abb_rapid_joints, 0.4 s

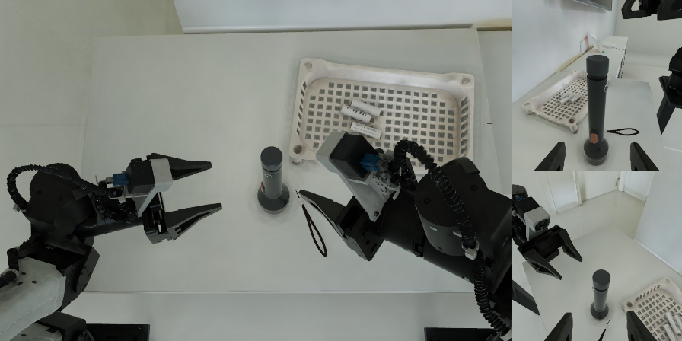R joints 55 52 47 -19 0 -1, 188 -40 257, 52 74 -42, 82 -57 1, 46. L joints -16 67 9 50 59 7, 209 103 157, 26 -96 -7, -96 -26 0, 55. Camera 1 4 853, 31 5 -95, 1 -100 -5
T_ROB_R: MoveAbsJ [55.2,52.5,46.7,-19.2,-0.2,-0.7], vmax, fine, tool0;
T_ROB_R: g_MoveTo 46.0;
T_ROB_L: MoveAbsJ [-15.5,67.3,8.6,50.4,58.9,7.4], vmax, fine, tool0;
T_ROB_L: g_MoveTo 54.8;

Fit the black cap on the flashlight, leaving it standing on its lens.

Stop;
